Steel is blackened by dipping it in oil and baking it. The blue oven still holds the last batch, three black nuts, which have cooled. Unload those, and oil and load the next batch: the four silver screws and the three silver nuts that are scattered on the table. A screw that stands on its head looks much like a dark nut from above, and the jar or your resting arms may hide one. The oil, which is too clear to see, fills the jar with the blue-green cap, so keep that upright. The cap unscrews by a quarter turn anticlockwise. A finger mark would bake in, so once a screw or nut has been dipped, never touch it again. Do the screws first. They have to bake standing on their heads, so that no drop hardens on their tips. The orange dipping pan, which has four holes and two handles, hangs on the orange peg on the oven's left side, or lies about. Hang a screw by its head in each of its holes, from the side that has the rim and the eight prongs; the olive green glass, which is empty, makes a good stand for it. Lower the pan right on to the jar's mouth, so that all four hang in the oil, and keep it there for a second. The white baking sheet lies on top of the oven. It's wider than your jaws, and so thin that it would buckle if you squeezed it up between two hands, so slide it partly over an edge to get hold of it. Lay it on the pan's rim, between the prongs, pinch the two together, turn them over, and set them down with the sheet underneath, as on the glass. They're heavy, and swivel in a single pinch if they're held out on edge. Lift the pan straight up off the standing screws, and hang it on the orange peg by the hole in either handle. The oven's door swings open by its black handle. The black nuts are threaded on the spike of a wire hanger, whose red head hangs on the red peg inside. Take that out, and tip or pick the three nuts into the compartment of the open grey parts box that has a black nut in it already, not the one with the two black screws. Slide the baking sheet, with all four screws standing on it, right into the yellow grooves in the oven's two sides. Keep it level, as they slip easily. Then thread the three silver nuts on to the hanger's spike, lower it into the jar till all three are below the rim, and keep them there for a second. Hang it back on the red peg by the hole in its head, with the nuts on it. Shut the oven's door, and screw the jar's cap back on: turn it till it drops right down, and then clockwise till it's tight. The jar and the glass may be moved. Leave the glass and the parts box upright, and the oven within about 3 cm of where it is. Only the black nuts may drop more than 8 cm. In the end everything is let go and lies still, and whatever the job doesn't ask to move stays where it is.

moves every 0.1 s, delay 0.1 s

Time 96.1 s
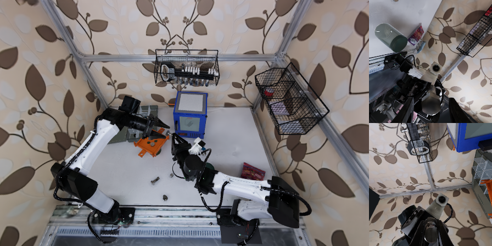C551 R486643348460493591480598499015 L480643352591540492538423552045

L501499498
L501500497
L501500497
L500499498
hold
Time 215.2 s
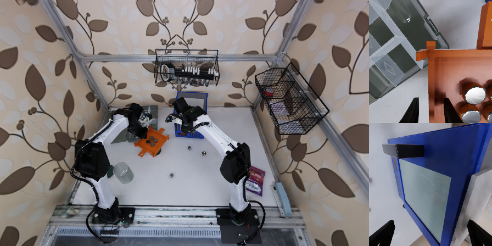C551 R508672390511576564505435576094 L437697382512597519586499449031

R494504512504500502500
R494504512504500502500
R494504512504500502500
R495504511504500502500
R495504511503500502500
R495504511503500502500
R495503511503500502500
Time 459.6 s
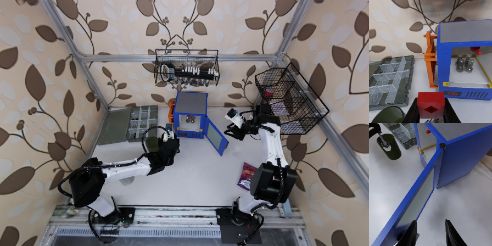C551 R553669369437566541555500584036 L482671375500520598600506499028

L537488517507507493490
L537489517506507493490
L539487518507507493490
L543486521507508492490
L534487516506507493490
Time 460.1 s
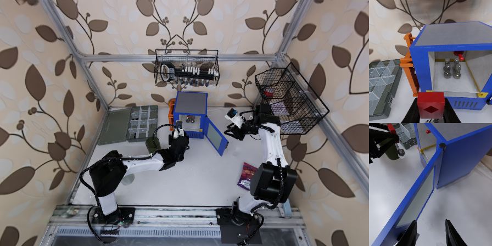C551 R553669369437566541555500584036 L495675382502517599600505497028

L528486515505507494490
L525483515506507494490
L525482516506507493490
L522483515505506494490
L517483511504506494490
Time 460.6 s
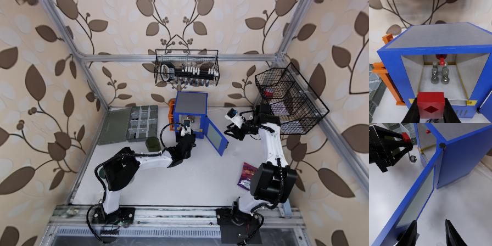C551 R553669369437566541555500584036 L502678387505515599600505494028

L513481511504506494490
L510481512504505495490
L509482514504505495490
L508483515504504495490
L507483515504504495490
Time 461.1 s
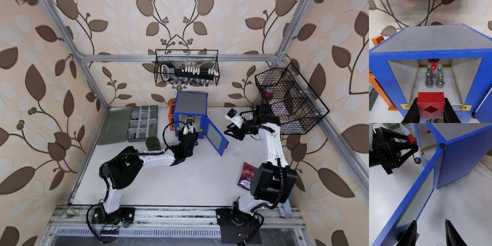C551 R553669369437566541555500584036 L505678389507515599600504493028

L507482515504504495490
L506482512503505495490
L505482509503505496490
L505482507503504496490
L505482506503504496490
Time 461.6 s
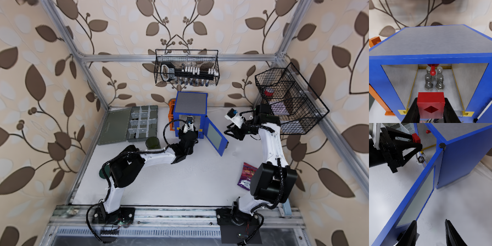C551 R553669369437566541555500584036 L505678391507514599600503493028

L505482506503504496490
L505484505503504496490
L504485505503504497490
L502488503503503497490
L502489501502502497490
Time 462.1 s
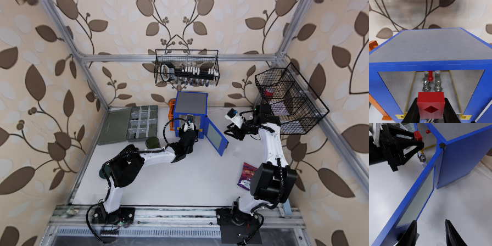C551 R553669369437566541555500584036 L506676393510513599599502490028

L501490500502501497490
L500492499
L499493499
L499494499
L499495499
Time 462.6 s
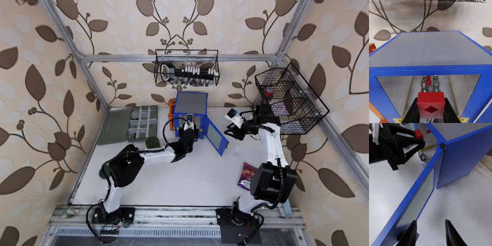C551 R553669369437566541555500584036 L507675393512512599599501488028

L499496499
L499496499
L499496499
L499496499
L499497499
L499498499
hold
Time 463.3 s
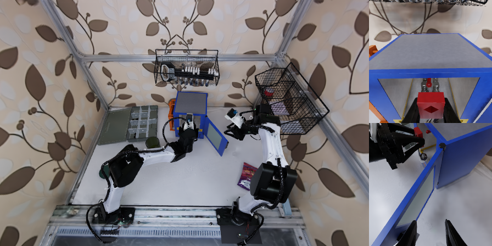C551 R553669369437566541555500584036 L507673393512511599599500488028

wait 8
L499502501
L499501501
L499501503
L499501504
L499501506
L499501508500499501490
L498501510
L499501511
L500504509
L501507507
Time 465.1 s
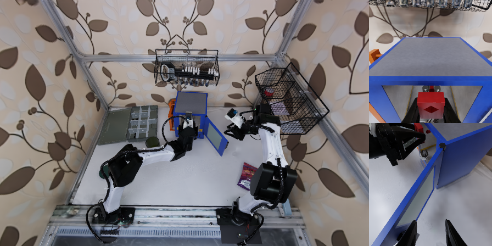C551 R553669369437566541555500584036 L506671395510510599599498490028

L502509505
L502510505499500503490
L502510505499500503490
L502510505499500503490
L502510505
L502511504498500503490
L501510502
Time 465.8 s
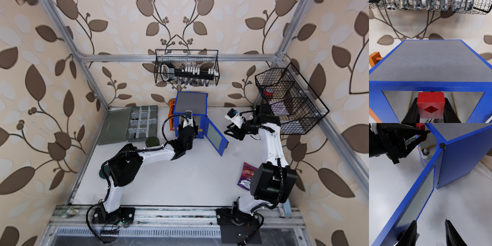C551 R553669369437566541555500584036 L506671396510509599600499490028

L501507500
L501502500
hold
hold
hold
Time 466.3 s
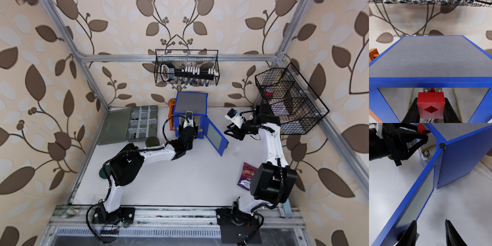C551 R553669369437566541555500584036 L506673396510511599600501490028

L501500501
L501500502
L501500503
L501500505
L500500506
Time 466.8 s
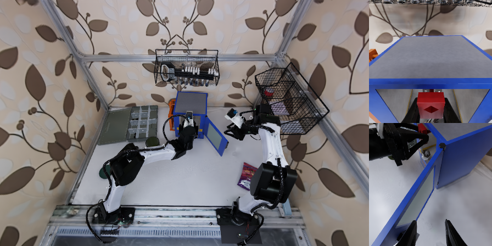C551 R553669369437566541555500584036 L506673397510511599600501490028

L500500506
L500501506
L501500507
L501500508
L501501509
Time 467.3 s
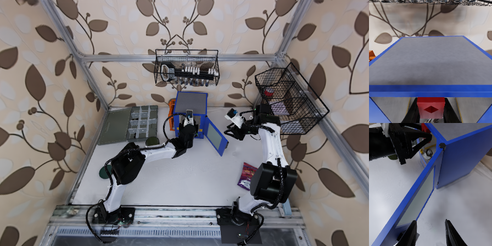C551 R553669369437566541555500584036 L507673399510511599600501490028

L501501509
L501502508
L501503507
L501502504
L501501502
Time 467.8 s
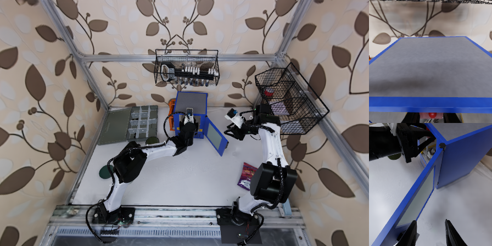C551 R553669369437566541555500584036 L507674402509511599600501491028

hold
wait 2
L500499500501501499518
L500499500501500499518
L500499500501500499517
hold
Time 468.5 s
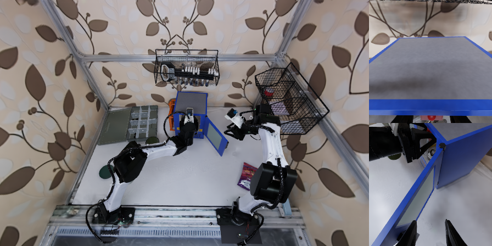C551 R553669369437566541555500584036 L507673403510511599599500490044

L499502500
L499503499
L499503499
L500504498
L499504494
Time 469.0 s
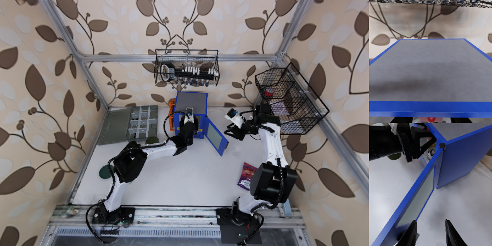C551 R553669369437566541555500584036 L507673403510510599599499490045

L499504490
L498505482
L497504475
L493498468
L492488462500498498500
L480483463499495495500
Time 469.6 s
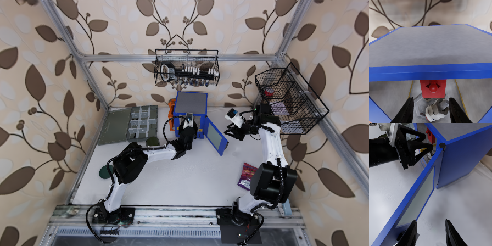C551 R553669369437566541555500584036 L506679397510514599599504489045

L468485467496491493500
L469491477496491494500
L463499482493489496500
L458506485490488497500
L450511484487486497500
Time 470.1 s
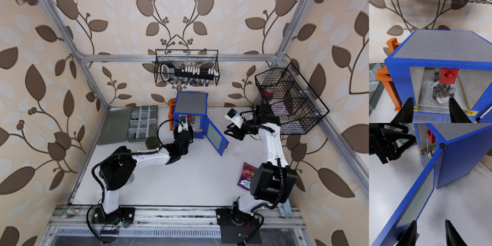C551 R553669369437566541555500584036 L497675388504517598600496497045

L446509485486485497500
L441510486486484497500
L439514486485483498500
L454516486488487500500
L455516485488487500500
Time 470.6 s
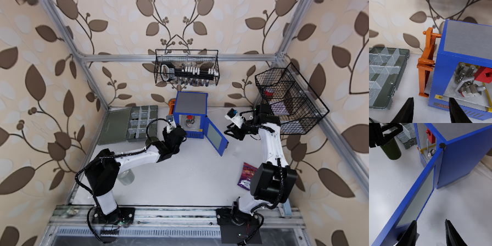C551 R553669369437566541555500584036 L480675386491531595598488513045

L452516484487487500500
L443515483486485499500
L454511485489488500500
L456513483488489500500
L456516481486490500500
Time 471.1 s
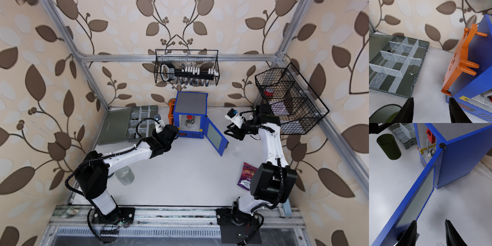C551 R553669369437566541555500584036 L465676384479541589595487528045

L448516481484488499500
L457512483487490499500
L458511481487490499500
L458512480486490499500
L450511480485488498500
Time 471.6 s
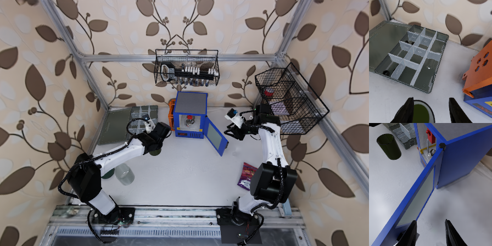C551 R553669369437566541555500584036 L452679382471552580591488540045

L460507482488491498500
L462506481488491498500
L461507480487491498500
L453507480486489497500
L462504482489491498500
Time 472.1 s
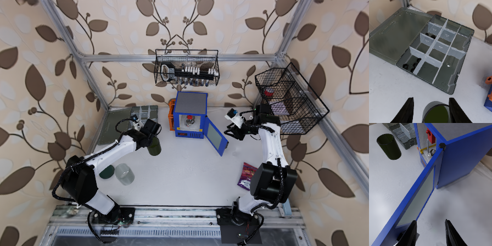C551 R553669369437566541555500584036 L436682380464564568584490553045

L465502481489491498500
L464503481488491497500
L459503481486489497500
L464502481488491498500
L472502481489493498500
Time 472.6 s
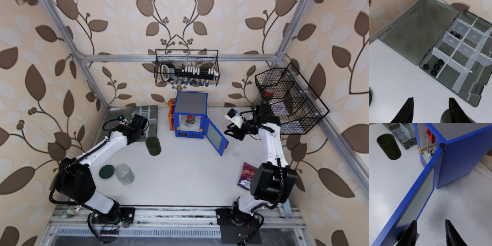C551 R553669369437566541555500584036 L419684378458573554574493567045

L477504481489494498500
L477503482490494498500
L478501483491494499500
L483502483491496500500
L487503484492497500500
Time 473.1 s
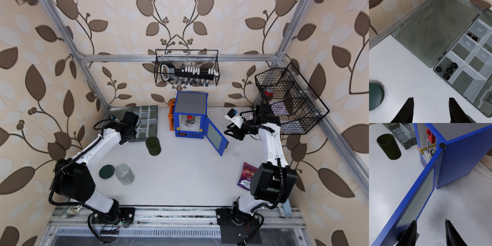C551 R553669369437566541555500584036 L412684376458578546569495572045

L487503485492497501500
L487503486492497501500
L488502486492498501500
L488503486492498501500
L491504486492499501500
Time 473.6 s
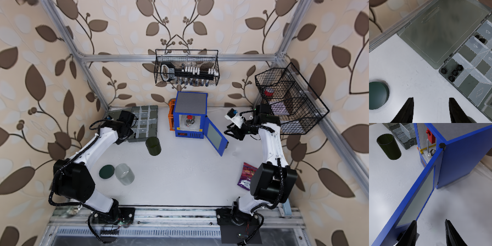C551 R553669369437566541555500584036 L408684375458580542566495575045

L494504487493499502500
L496503488494500502500
L497503489494500502500
L497503489494500502500
L497502489494499502500
L497502490495499502500
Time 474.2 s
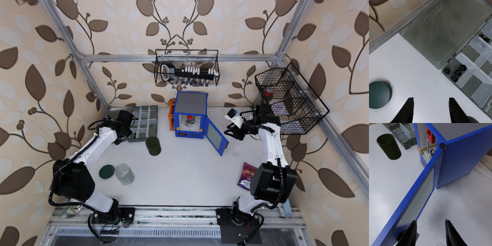C551 R553669369437566541555500584036 L407685374458581540566497575045

L498502492496499501500
L498502495
L499502497
hold
hold
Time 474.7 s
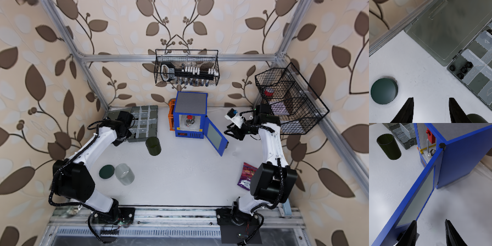C551 R553669369437566541555500584036 L406685372457582537566501575045

hold
hold
R498500498500501500464 L498502498500498499540
R496500496500502500464 L496504496500497498540
R491500491501505500485 L491510489498493494530
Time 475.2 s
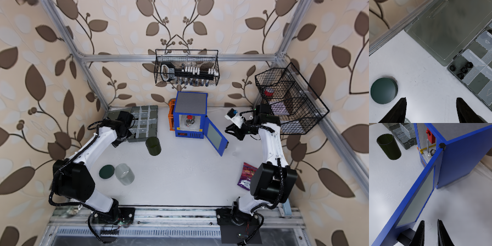C551 R553669369437566541555501583000 L406685372457582536565501576084

R487499487501507500500 L487515481497489491510
R481497485501510499500 L485522473495485487506
R479496488502512499500 L485526466494483484500
R477499490501515499500 L486525464495482482500
R476500492501517499500 L487524463496482481500
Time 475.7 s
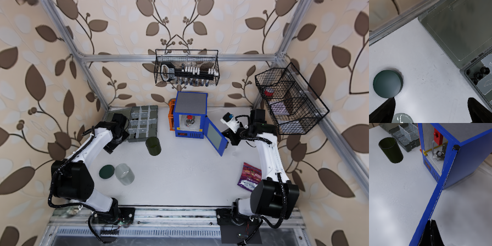C551 R545669362441566547562500578000 L398692364461589524549498587093

R469500494500519499500 L489524464496482481500
R466499496500522500500 L490524465496482480500
R465499502501524500500 L491525466496482480500
R466498507501527501500 L491525465495482480500
R467497515503529501500 L492525465496482480500
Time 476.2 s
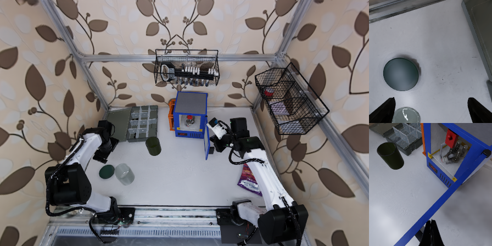C551 R529670356450568553573500569000 L390700353474596511525496597093

R468495520504530501500 L493524466496483480500
R470494527504530501500 L494524467496483480500
R470494533505531501500 L495523468497483480500
R471486540507531502500 L501517478498489485500
R470481542509530504500 L507512487498495489500
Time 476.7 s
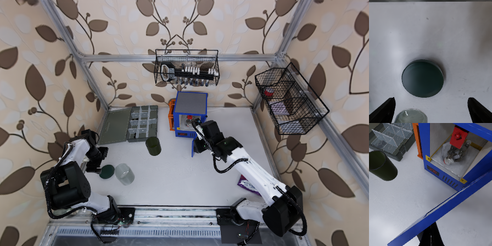C551 R511674360470573561589497546000 L381709340493600501495499600093

R473479546510529504500 L511507495499500492500
R475480547510528504500 L511506495499501494500
R479481549509528504500 L510505495499501495500
R482482549509527503500 L510505495499502496500
R492483536508521502500 L508504495499501496500
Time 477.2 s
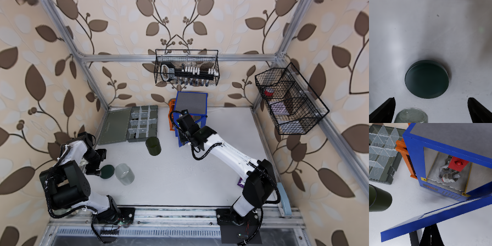C551 R499673374486572568597497524000 L382710340497600501494499600093

R496485532508519502500 L505503496
R499486529507518501500 L503501498
R497486528507515501500 L502500498
R499488527507514500500
R502489523506513500500
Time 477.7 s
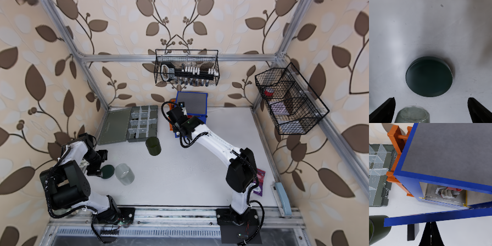C551 R494671385497570571600497506000 L384711339500600501495499600093

R503489520506512500500
R503490519506511500500
R504491517506510500500
R504491517506509499500
R504492517505509499500
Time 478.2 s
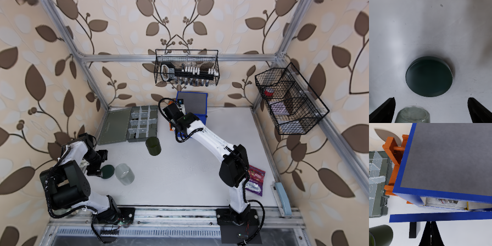C551 R493670390503570572600498498000 L384711339500600501495499600093

R505492518505509499500
R506493518505509499500
R508494516505508499500
R508494512505507498500
R508494510505507498500
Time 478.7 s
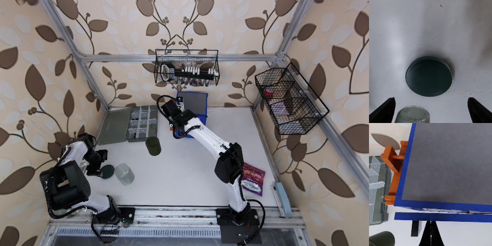C551 R492670392505570572600498495000 L384711339500600501495499600093

R508494510505506498500
R508495510505506498500
R508495509505506498500
R507495509505505499500
R505495507504504499500
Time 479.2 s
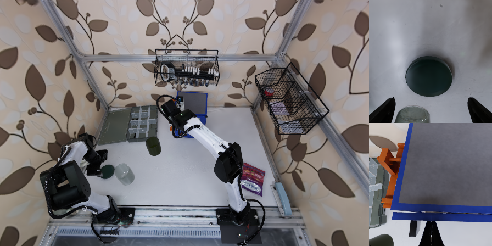C551 R493670393508569572600497492000 L384711339500600501495499600093

R504495506504503500500
R504495506504503500500
R504495506504502500500
R504495506504502499500
R503495506504502500500
R503496505503502500500
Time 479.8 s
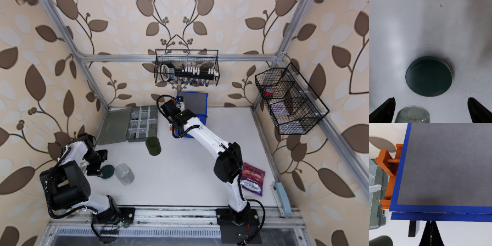C551 R493670393509569572600497491000 L384711339500600501495499600093

R503496505503502500500
R503496505503502500500
R503496505503502500500
R503496505503502500500
R503496505503501500500
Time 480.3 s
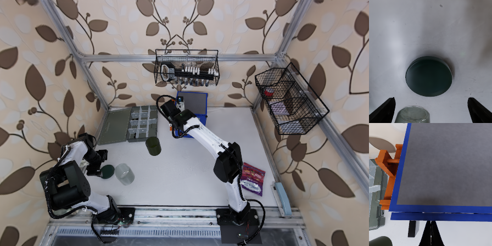C551 R493670394509568573600496491000 L384711339500600501495499600093

R503496505503501500500
R503496505
R502496505
R502496505
R502494502502501501540 L500502500
R502491499502501501540 L500504499
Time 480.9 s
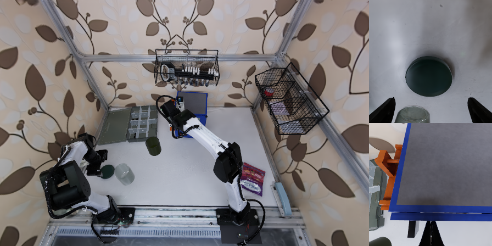C551 R493669394510567573599496490014 L384711339500600501495499600093

R501488491502500501540 L500506499
R500485482501499501540 L500507499
R494489473502495502540 L499509501
R483492466502490505530 L499511502
R470501459502483507513 L499512502
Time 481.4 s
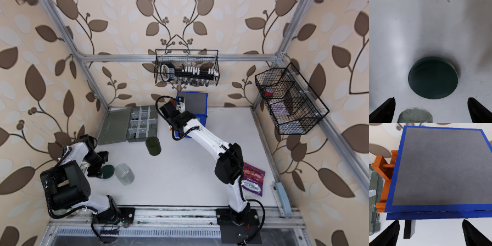C551 R496668392515562577599494486089 L384713338501600500495500600093

R459508454502477508505 L498512503
R461509460500478507500 L498509504
R458512463500476507500 L498508504
R455513463501475508500 L498509503
R456516459500474507500 L499509502
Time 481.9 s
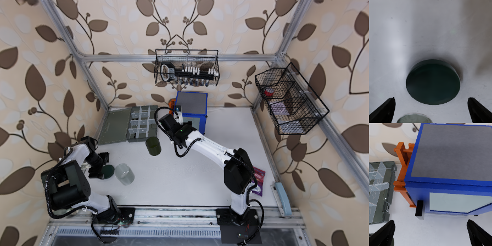C551 R489673383502555583600498498094 L384716338500600501495499600093

R451515456500471508500 L499510502
R449513456501470509500 L499510502
R451513457501470508500 L499509502
R449514455501469508500 L499509502
R447514454502468508500 L499509502
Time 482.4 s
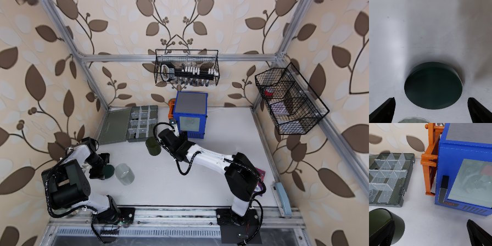C551 R479682373484549586598502517094 L384718338500600501495499600093

R449512454502469507500 L499509502
R448512453502468507500 L499509501
R447511452503467508500 L499508502
R450513453503468507500 L499508501
R448517450503467506500 L499509502
